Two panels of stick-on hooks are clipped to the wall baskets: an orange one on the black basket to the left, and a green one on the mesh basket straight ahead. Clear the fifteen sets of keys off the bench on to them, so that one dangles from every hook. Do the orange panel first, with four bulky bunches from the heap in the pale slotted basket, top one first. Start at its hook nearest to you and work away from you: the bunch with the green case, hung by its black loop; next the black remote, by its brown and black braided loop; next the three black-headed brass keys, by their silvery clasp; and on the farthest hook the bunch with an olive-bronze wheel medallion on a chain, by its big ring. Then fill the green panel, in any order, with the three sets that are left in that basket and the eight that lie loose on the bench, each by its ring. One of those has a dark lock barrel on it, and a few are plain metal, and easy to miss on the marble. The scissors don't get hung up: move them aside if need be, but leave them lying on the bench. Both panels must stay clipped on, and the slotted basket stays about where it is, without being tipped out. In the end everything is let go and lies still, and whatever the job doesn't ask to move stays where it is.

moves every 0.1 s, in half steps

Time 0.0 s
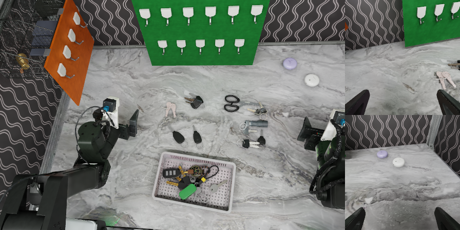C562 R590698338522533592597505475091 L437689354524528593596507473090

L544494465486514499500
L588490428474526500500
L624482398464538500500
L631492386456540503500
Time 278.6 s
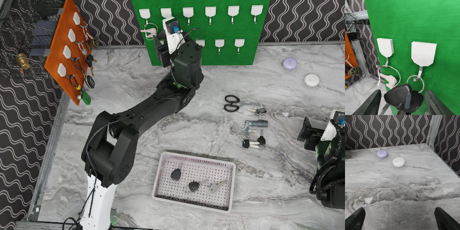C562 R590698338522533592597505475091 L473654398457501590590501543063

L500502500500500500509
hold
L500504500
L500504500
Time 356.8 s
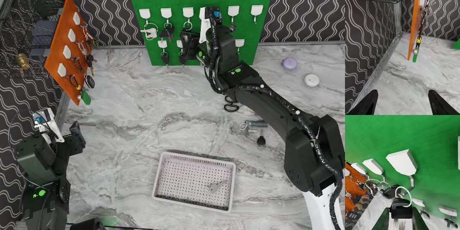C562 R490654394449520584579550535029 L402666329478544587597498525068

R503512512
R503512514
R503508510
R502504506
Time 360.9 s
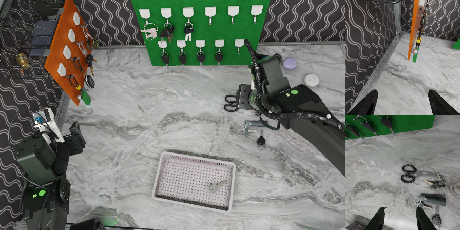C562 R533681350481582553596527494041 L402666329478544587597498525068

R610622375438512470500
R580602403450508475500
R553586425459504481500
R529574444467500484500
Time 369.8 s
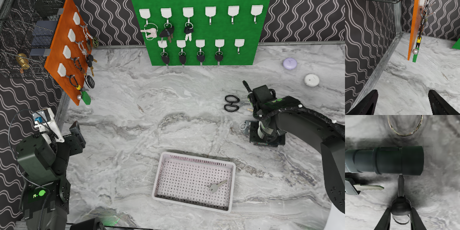C562 R548719329503600505599498483025 L402666329478544587597498525068

R496500506
R496500506
R496500506
R496500504
R496500504
R498500506
R498500504
R496500504
R496500504
R498500504
hold
R498500504
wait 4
R494466504512500503500
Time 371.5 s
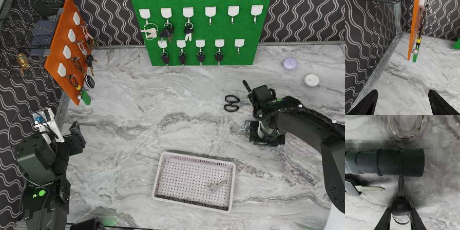C562 R548719330502600506599499483025 L402666329478544587597498525068

R492432506522500507500
R489406515530494506500
R489394521532486504500
R488416527527464490500
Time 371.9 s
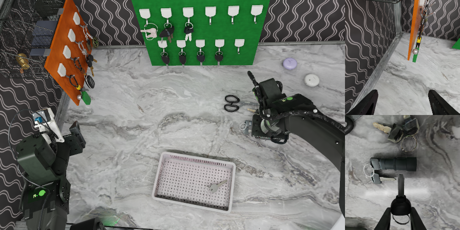C562 R547706333498598520599505486025 L402666329478544587597498525068

R484436533521444477500
R482444539520430467500
R483444541520424463500
R487452541517422457500
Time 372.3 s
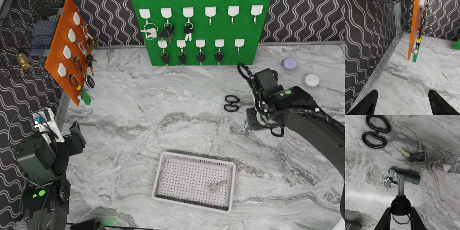C562 R543696340501595531598494516025 L402666329478544587597498525068

R487456541515422453500
R487462541513422449500
R487464541511422447500
R487466543511424445500
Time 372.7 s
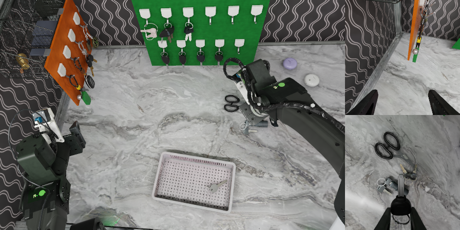C562 R540689347507591541583472549025 L402666329478544587597498525068

R487464545510424443500
R485464547510426441500
R485464547510426439500
R485466547510428437500
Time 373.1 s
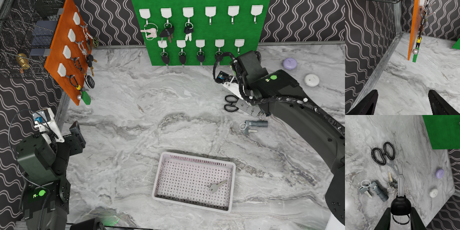C562 R537682355512586549551452571025 L402666329478544587597498525068

R485466547508428435500
R481466551508430433500
R479464555510432433500
R479466555508434431500
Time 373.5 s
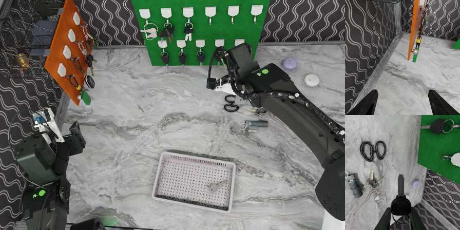C562 R535677362517580557509441580025 L402666329478544587597498525068

R479466555508436431500
R478466558508438429500
R478466558507440427500
R480474563508448433500
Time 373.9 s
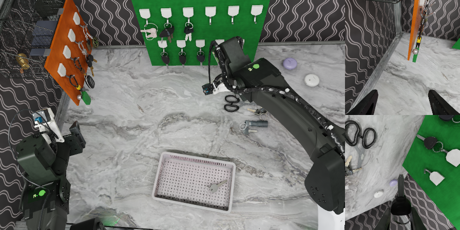C562 R532673370522573565466443575025 L402666329478544587597498525068

R482480569508454441500
R491496579507470457500
R497506588506480472500
R501514584505490482500
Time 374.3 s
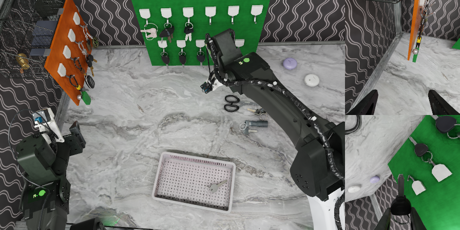C562 R528673381523568570444451567025 L402666329478544587597498525068

R509520574505496488500
R509522556503498492500
R505520542504498496500
R500510528
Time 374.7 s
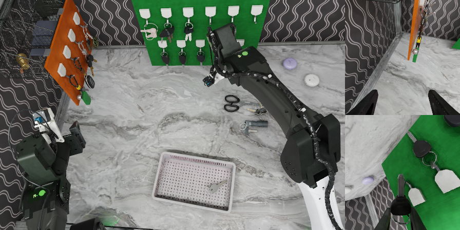C562 R530677389525567570442453566025 L402666329478544587597498525068

R497504520
R497498514
R495496514
R495498512
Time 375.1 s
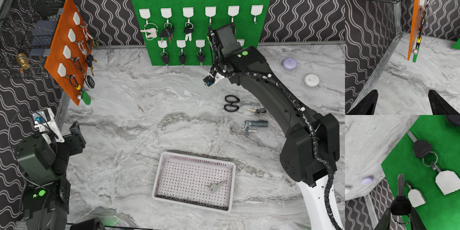C562 R530677389525567570442453566025 L402666329478544587597498525068

R495500512
R497500512
R497502512
R497500512
R497502512
R497502512
R497502512
R497502512
R497502512
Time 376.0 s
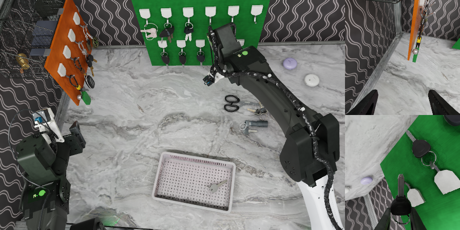C562 R530677390525566570442452566025 L402666329478544587597498525068

R497500510
R499500508
R498498506
R498498506
R498498504
R500498504
R500498504
R500498504
R500500504
R500500504
R500498504
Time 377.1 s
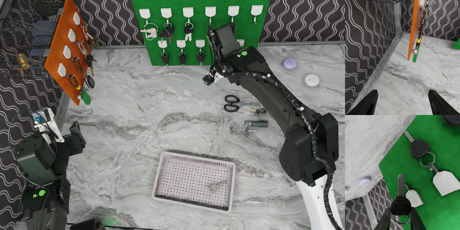C562 R530677390525566571442452565025 L402666329478544587597498525068

R501508510
R501514514
R499518518
R499514514
R499510514
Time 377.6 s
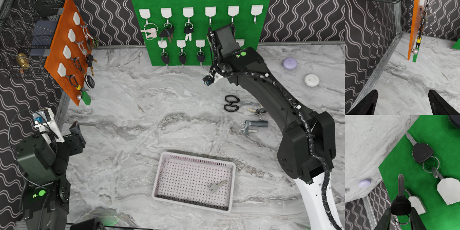C562 R530680392525566571442452566025 L402666329478544587597498525068

R499506514
R499506516
R499512518
R499510514
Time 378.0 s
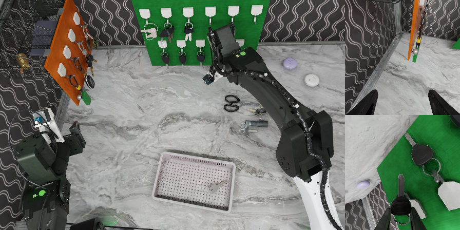C562 R530681394525566571442452565025 L402666329478544587597498525068

R499506510
R498500506
R498496504
R498496504
R498496504
R498496504
R498496504
R498496504
R498496504
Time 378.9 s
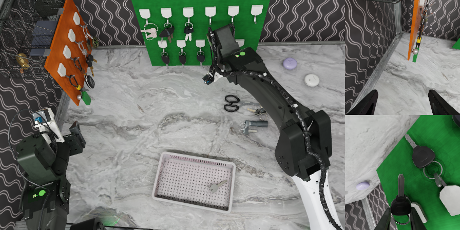C562 R530682394525566571442452565025 L402666329478544587597498525068

R498498504
hold
hold
hold
R500508502
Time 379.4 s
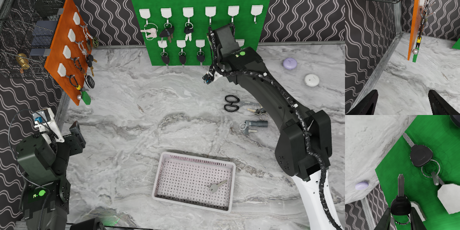C562 R530682395525566571442451565025 L402666329478544587597498525068

R498514504
R498520506
R500522504
R500524504
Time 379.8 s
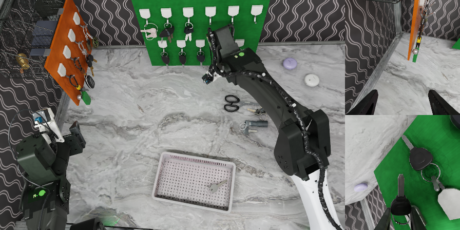C562 R529683396524565572442451565025 L402666329478544587597498525068

R502522506
R500524506
R502522506
R502520506
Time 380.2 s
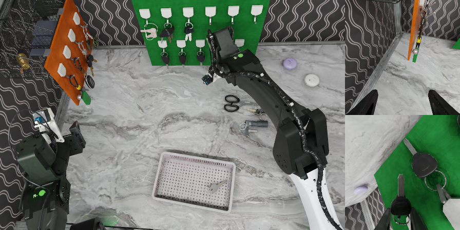C562 R529686397525566571442451565025 L402666329478544587597498525068

R502516508
R501514510
R500510508
R500506504
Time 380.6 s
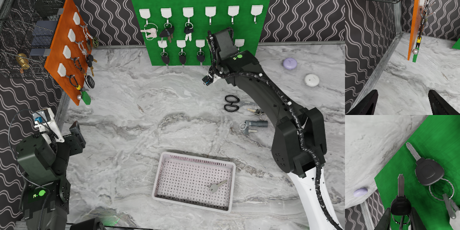C562 R530689398525566571442452565025 L402666329478544587597498525068

hold
hold
hold
hold
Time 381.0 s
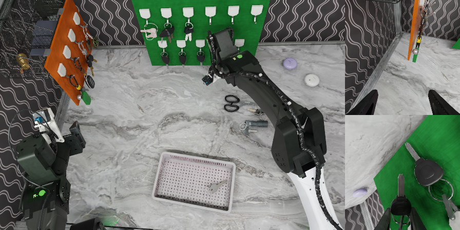C562 R530689398525566571442451565025 L402666329478544587597498525068

R502500500498500498514
R502500500498500498514
R500500498498500498509
R502506496
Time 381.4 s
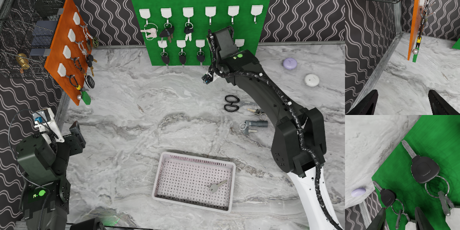C562 R529688399524565572442450564038 L402666329478544587597498525068

R502508494
R502508494
R502508494
R502508494
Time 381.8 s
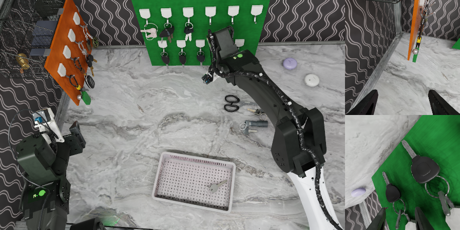C562 R529688399524565572442450564038 L402666329478544587597498525068

R502508494
R502508494
R502508494
R502508494
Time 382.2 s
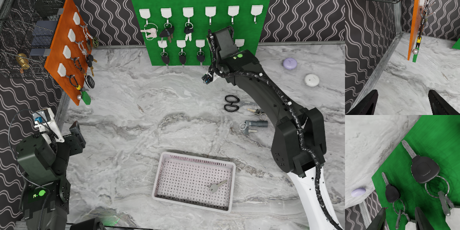C562 R529688399524565572442450564038 L402666329478544587597498525068

R502508494
R502508496
R502508496
R502508496
R502506496
R502506496
R502506496
R502506496
R502506496
R502506496
R502506496
R502506496
R502506496
R502506498
R502504498
R502504498
R500504498
R502504498
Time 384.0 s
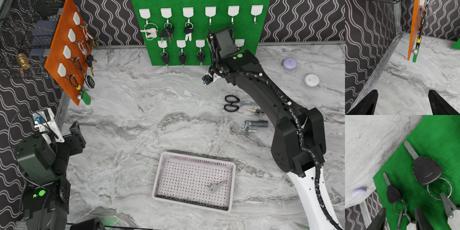C562 R530688398525565571441451565038 L402666329478544587597498525068

R502504498
R497484476
R493464454
R492446432
R491412422502502504500
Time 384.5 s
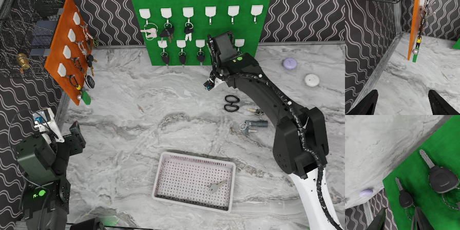C562 R530691393526569568440457567038 L402666329478544587597498525068

R497400416499506520500
R508414411492510535500
R530462402475516550500
R538504395462518559500
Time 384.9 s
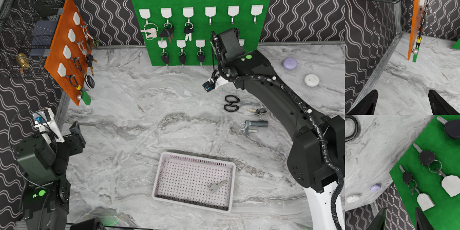C562 R530680383519573566447451569038 L402666329478544587597498525068

R548532395452522567500
R543540393450526569500
R531540392450528573495
R519536393453528575495
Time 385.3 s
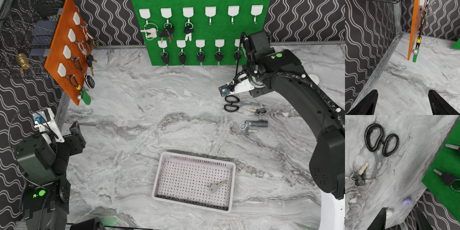C562 R542690369500591542475459588035 L402666329478544587597498525068

R513538395455530575494
R514540399454532573500
R504540412460530565500
R495538426464526558500
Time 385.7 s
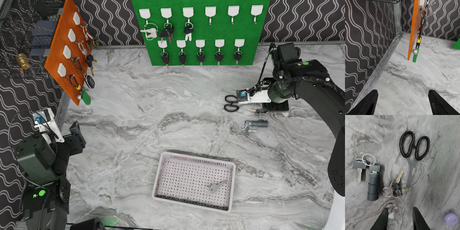C562 R548699357480595524500476597031 L402666329478544587597498525068

R483532447473518542500
R478530461478510529500
R476536471481504517500
R482552471477502511500
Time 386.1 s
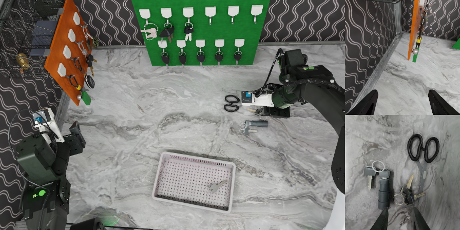C562 R548705353468593517510486599031 L402666329478544587597498525068

R486550469478502507500
R488534471482502507500
R488512475488502507500
R489506477490502507500
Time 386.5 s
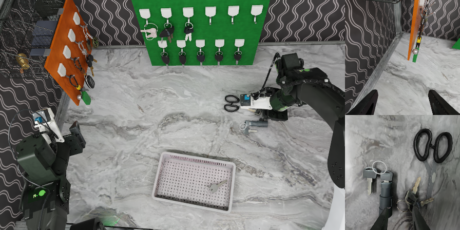C562 R548709352468594513510490599031 L402666329478544587597498525068

R488506475488502507500
R488506475488502507500
R488506475488502507500
R488506475488502507500
R488506475488502507500
R490508475490500507500
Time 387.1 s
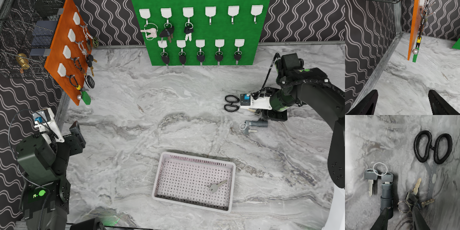C562 R547709351467594512511491599031 L402666329478544587597498525068

R493508476490500505500
R495504484494500502500
R496498492
R498498494
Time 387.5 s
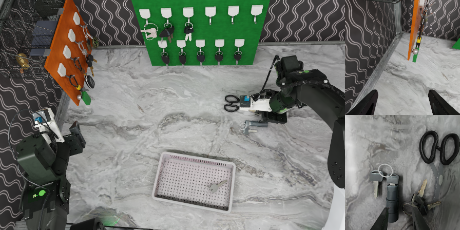C562 R547710350466593510511494599031 L402666329478544587597498525068

R500500494
R500498494
R500500494
R498500494
R498500494
R498498494
R500500494
R500500494
R500498494
R498500494
R498500494
R498504492
R499510490496500500500
R499516488494500500500
R499518490494500500500
R497520490494500500500
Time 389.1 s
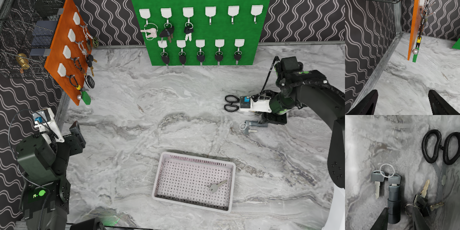C562 R547711349465593509512495599031 L402666329478544587597498525068

R499524490492498499500
R499526490492498499500
R499526490492498499500
R500516492
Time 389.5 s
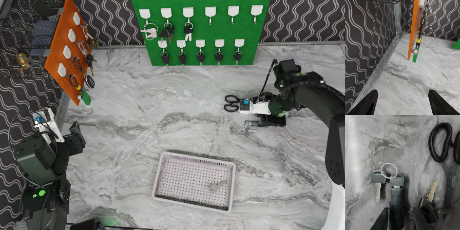C562 R547715348466594505512499599031 L402666329478544587597498525068

R500516492
R500518492494500498500
R500522492494500498500
R501520492494500498500
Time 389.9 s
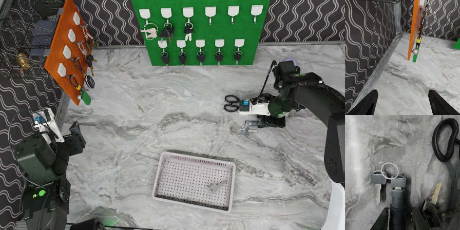C562 R547716347466594504512501599031 L402666329478544587597498525068

R500512494
R500506496
R500506496
R500506496
R500506496
R500506496
R502506496
R500506496
R500504496
R500504496
R500504496
R500504496
R500504496
R500504496
R500504496
R500504496
R500504496
R500502496
R500502498
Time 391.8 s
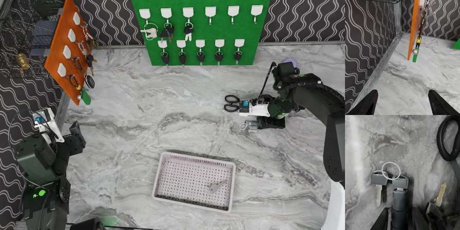C562 R547717347466594502512502599031 L402666329478544587597498525068

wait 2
R500500500500498500495
R500500500500498500495
R500500502500498500494
R500498502502500500494
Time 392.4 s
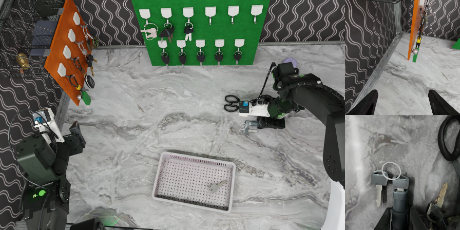C562 R547718347466594502512502599024 L402666329478544587597498525068

R500498504502500500494
R500496504502500500494
R500496502502498500494
R500496502502498500495
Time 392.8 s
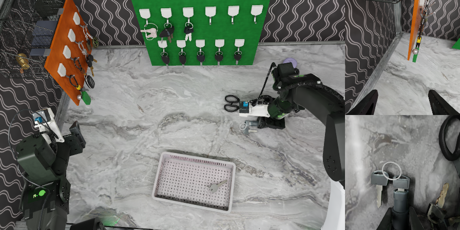C562 R547718346466594502512502599021 L402666329478544587597498525068

R500496504502498500495
R500496504502500500507
R500496504
R500496504
